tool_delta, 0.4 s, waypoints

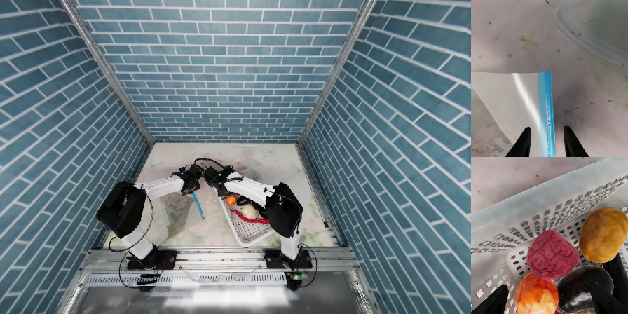R -13 705 356, 19 91 36, 98 -21 2, 81. L -264 771 404, -25 89 38, 86 2 51, 35. Camera 801, 0 77 64, 100 -1 0

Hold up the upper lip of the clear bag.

R500500500500500500499 L491498516500501500499
